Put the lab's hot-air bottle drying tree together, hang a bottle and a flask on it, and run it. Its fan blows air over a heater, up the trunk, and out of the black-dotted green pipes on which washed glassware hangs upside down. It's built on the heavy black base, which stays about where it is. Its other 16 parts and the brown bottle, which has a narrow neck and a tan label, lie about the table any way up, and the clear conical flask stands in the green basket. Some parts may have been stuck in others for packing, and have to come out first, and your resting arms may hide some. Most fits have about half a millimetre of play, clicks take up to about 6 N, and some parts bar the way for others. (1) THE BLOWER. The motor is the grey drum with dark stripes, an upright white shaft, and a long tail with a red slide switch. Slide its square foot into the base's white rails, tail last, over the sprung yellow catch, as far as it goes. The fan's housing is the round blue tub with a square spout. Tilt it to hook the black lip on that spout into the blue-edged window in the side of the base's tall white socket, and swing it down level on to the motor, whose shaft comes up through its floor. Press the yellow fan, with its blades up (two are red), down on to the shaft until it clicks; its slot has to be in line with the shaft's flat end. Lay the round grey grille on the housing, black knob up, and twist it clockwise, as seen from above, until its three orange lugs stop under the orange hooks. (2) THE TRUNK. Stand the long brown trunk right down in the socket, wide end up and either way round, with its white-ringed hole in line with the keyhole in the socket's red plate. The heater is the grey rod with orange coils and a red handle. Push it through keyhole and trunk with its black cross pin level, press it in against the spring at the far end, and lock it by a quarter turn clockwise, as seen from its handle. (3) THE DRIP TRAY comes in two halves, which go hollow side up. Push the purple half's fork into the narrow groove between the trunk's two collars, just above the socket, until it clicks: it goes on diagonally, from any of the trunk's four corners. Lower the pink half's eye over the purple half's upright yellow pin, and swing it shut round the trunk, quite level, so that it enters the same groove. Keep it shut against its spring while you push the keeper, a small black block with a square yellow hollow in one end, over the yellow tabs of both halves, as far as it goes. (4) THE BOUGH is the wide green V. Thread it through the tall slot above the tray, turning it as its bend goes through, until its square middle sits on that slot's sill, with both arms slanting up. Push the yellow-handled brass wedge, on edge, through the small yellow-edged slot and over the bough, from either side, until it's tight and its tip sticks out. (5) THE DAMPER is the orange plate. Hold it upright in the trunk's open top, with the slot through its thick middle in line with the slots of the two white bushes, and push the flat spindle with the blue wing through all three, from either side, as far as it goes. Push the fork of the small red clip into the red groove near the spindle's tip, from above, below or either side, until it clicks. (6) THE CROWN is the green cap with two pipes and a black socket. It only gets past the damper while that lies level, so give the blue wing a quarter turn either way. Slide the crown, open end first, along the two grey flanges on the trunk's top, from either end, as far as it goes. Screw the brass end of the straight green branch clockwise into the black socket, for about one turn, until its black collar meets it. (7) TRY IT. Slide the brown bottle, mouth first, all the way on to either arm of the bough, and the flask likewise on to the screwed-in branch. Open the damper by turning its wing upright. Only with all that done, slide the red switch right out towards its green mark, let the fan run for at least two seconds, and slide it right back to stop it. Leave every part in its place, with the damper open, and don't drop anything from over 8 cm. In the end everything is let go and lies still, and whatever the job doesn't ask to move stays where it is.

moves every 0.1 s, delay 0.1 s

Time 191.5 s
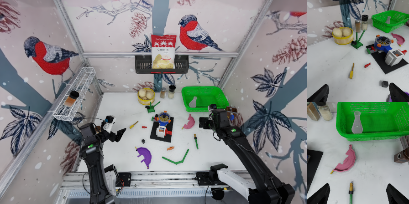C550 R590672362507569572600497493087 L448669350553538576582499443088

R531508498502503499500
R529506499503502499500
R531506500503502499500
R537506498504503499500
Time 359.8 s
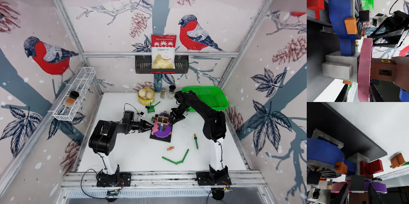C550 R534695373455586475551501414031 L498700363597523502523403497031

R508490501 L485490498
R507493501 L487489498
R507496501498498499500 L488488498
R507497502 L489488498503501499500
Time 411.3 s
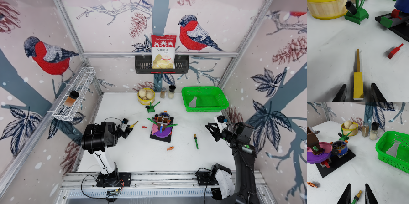C550 R584668350447538576582499558021 L455722376560545566575499434035

L500500500501500500465
L500500499500500500486
L500500499500500500489
L500500499500500500489
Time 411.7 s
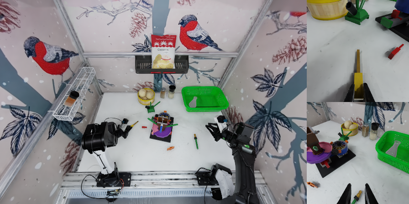C550 R584668350447538576582499558021 L455722377560545567575499434012

L500500499500500500489
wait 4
L500484498
L500469497
L502450501499496505490
L504441505497493509490
L517443502490487511490
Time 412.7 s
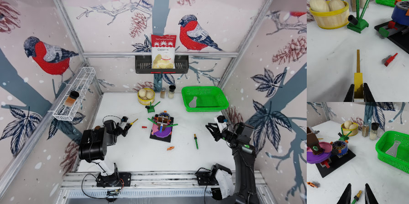C550 R584668350447538576582499558021 L457707378557544570576506435013

L525451494484481510490
L529467474478476507490
L524478460475471506490
L510491454476470504490
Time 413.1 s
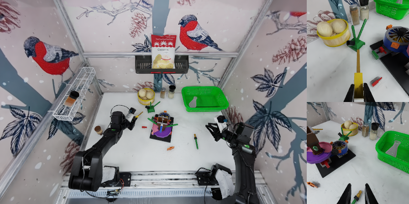C550 R584668350447538576582499558021 L474687372544555571582506444013

L499497455480470504490
L492500457484471504490
L488500469489475504490
L490495469494477502490
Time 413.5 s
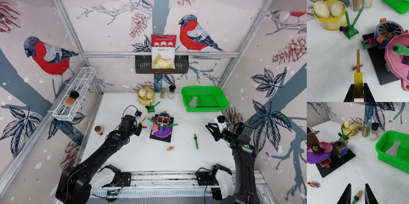C550 R584668350447538576582499558021 L478687359531566568590501457013

L490491468498477501490
L492488462500476500490
L490489473501480500490
L488490481504480500490
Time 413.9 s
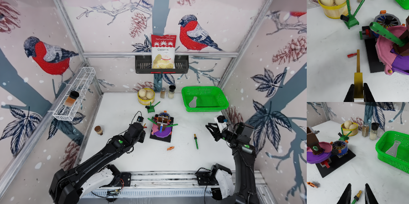C550 R584668350447538576582499558021 L481686347523568570595500469013

L489490485507481500490
L496488481510484499490
L498487480511484498490
L503489482514485496490
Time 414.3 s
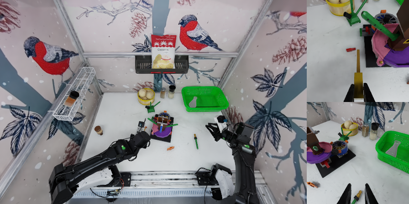C550 R584668350447538576582499558021 L484685340517564575598500478013

L511490482517487495490
L508491489516489496490
L511494492515491497490
L514495495516492496490
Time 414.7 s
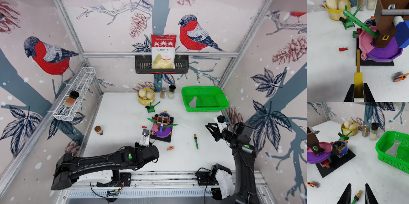C550 R584668350447538576582499558021 L491684332517555582598498481013

L523499493516496497490
L527500491515498496490
L525500494513498496490
L522500496512499497490
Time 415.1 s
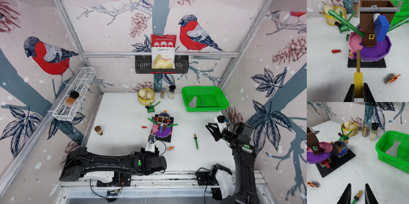C550 R584668350447538576582499558021 L501688328520547586598498479013

L518499498510499498490
L509495501509498498490
L505494507507498499490
L502493512507497500490
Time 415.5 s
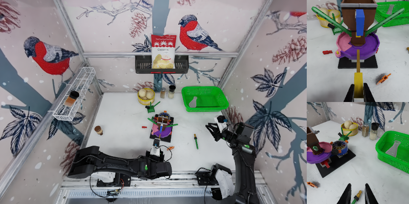C550 R584668350447538576582499558021 L508689326524542588597494477013

L502496514506498502490
L499497513506498504490
L497497513505498505490
L496497512504498504490
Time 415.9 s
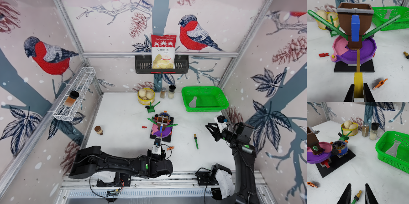C550 R584668350447538576582499558021 L509688329524539589597493477013

L496498513504498505490
L496500513503498505490
L497500511502499505490
L496501508502499505490
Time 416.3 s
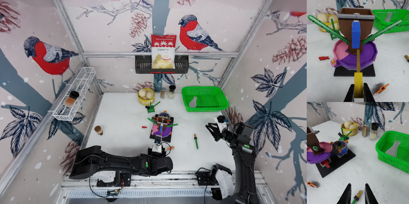C550 R584668350447538576582499558021 L510688332523538590597494478013

L496501506502499505490
L495502504502499505490
L495502504502499505490
L494502504501499505490
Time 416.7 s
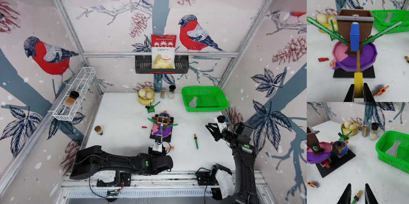C550 R584668350447538576582499558021 L510688332523538590597494477013

L494502504501499505490
L494502503501499504490
L496502501501499503490
L497501501
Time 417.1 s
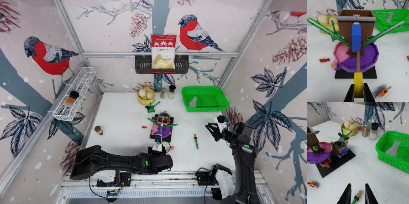C550 R584668350447538576582499558021 L509688333522538590597496477013

L497500501
L498499501
L498498501
L498498501
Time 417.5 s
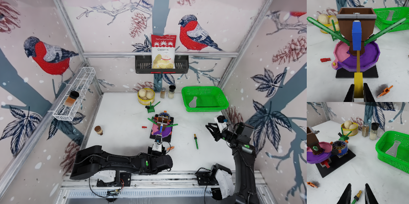C550 R584668350447538576582499558021 L509689333521538590597498478013

L499498501
hold
hold
hold
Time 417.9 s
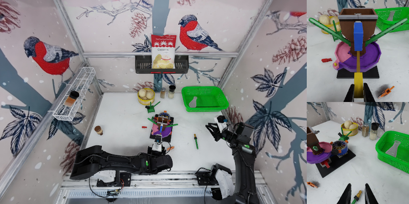C550 R584668350447538576582499558021 L509688333521538590598498478013

hold
L501499501
L501499503
L501499504500500500490
L502499505
L504499505501501500490
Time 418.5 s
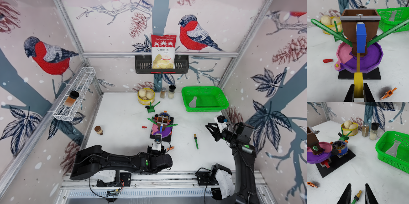C550 R584668350447538576582499558021 L508688334519537591598499480013

L505499504
L505500504
L505501504
L504502503
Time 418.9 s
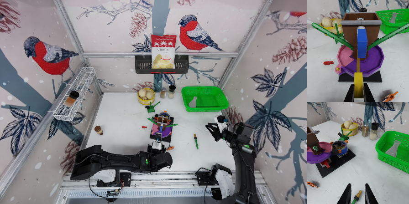C550 R584668350447538576582499558021 L508687336519536591598500480013

L504503500
L505504499499503500490
L505504498499503500490
L505504498499503500490
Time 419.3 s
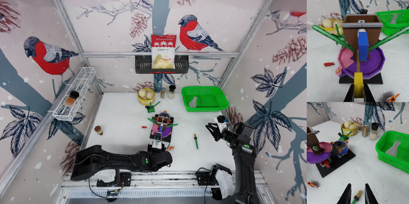C550 R584668350447538576582499558021 L508687337519536592598500480013

L504504498
L503503499
L502502499
hold
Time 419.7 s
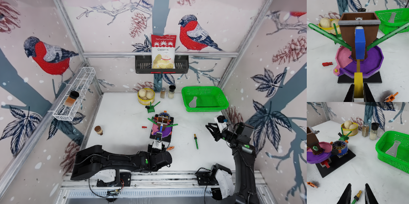C550 R584668350447538576582499558021 L509688336521536591598500478013

hold
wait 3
L500501501
L500501502
L500501504
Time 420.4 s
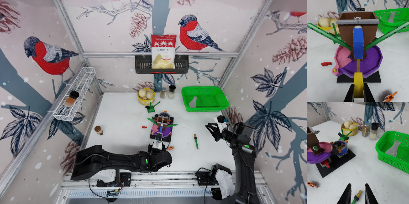C550 R584668350447538576582499558021 L509688336521536591597500477013

L500500504
L500499505
L501499504
L501499505
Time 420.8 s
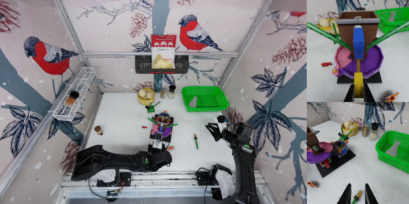C550 R584668350447538576582499558021 L509689337521536591597501477013

L501499505
L501499505
L501499505
L502499505
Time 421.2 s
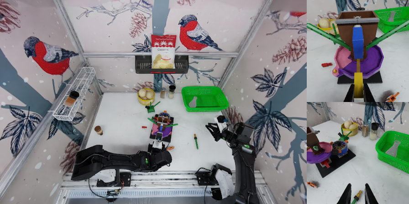C550 R584668350447538576582499558021 L509689337521536591597502477013

L502499505
L502499505
L502499505
L502499505
L502499505
L501499505
L502499505
L502499505
L501498504
L500497501
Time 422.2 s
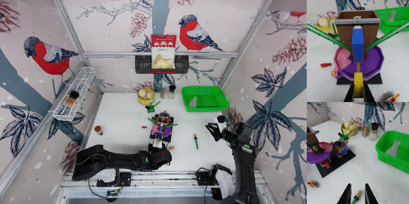C550 R584668350447538576582499558021 L509689338521537591597500477013

L500497500
L500497500
L500497500
L500497500
L500497500
L500497500
L500497500
L500497500
L500497500
L500497501
L500497502
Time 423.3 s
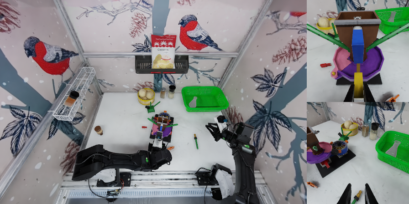C550 R584668350447538576582499558021 L510689338521537591597500477013

L500498503
L500498504
L501498505
L501498506501500499490
L502499507502500498490
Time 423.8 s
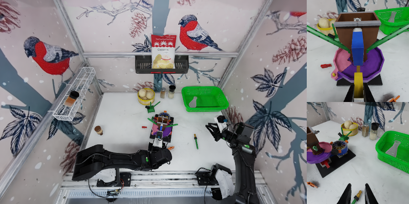C550 R584668350447538576582499558021 L510688339521537591597501477013

L502500508
L502501509503500498490
L503501511503499498490
L503501512503499498490
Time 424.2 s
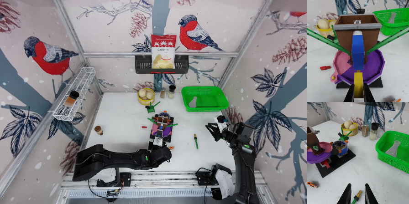C550 R584668350447538576582499558021 L510688341521536591597501477013

L503501512503499498490
L502500510503499498490
L502500509502499498490
L502500508502500497490
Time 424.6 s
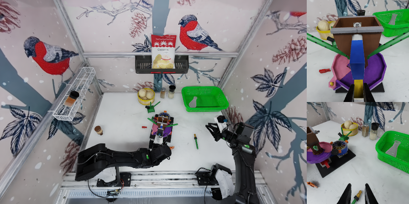C550 R584668350447538576582499558021 L511688344521535591597502477013

L502500508502500497490
L502500507502499497490
L502500505502499497490
L501500504502499497490
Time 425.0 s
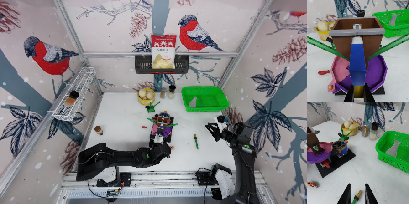C550 R584668350447538576582499558021 L511688345521535591597501477013

L501500503
L501500503
L501500503502499498490
L501499502
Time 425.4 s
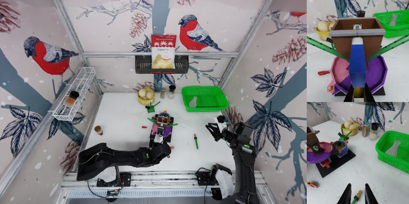C550 R584668350447538576582499558021 L511688346521534592597501477013

hold
hold
hold
hold
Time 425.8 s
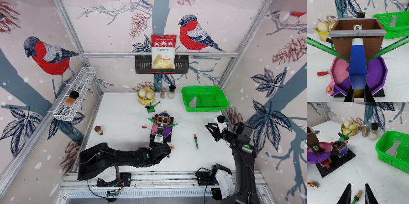C550 R584668350447538576582499558021 L511689346521533592597500478013

hold
L500499502
L500499504
L501499505499499499490
L501499506
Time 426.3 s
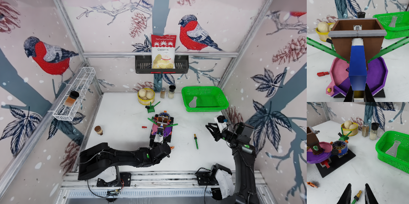C550 R584668350447538576582499558021 L511689346521533592598500478013

L502499506
L502499507
L502499507
L502499507
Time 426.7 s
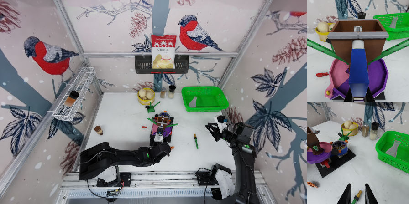C550 R584668350447538576582499558021 L512689348521533592598499478013

L502499507
L502499507
L502499505
L502499505
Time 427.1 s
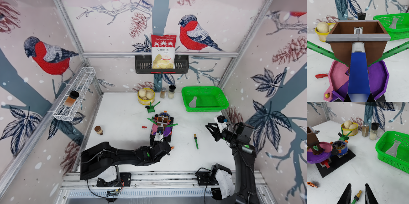C550 R584668350447538576582499558021 L512689348521533592598499478013

L502499505
L501499505
L501499505
L501499504
L501499504
L501499503
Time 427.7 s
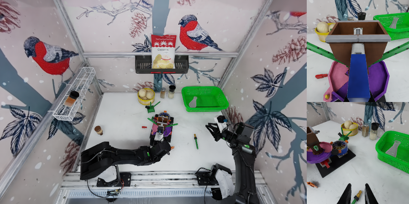C550 R584668350447538576582499558021 L512689349521533592598499478013

L501499503
L501499503
L501499503
L501500502
L501499502
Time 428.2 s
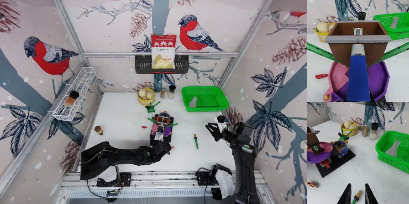C550 R584668350447538576582499558021 L512689349521533592598500478013

L501499502
L501499502
L501500502
L501500502
L501499502
L501500502
L501499503
L501499504
L501499504
L501499504
L501499504
L501499504
L501499504
L501499504
L501499504
L501499504
L501499504
L501499504
L501499504
L501499503
L501499503
L500500502
L500500500
L500500500500500500514
L500500500500500500513
L500500500500500500511
L501504496
L502506494499503503500
